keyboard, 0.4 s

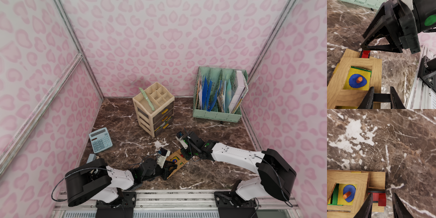R 115 812 358, -31 87 39, 77 0 63, 33. L 47 803 267, 85 37 38, 53 -50 -69, 26. Camera 887, -1 77 64, 100 1 0

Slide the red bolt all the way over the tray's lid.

L> d6 f17 s7 i9 e1 j7 x7
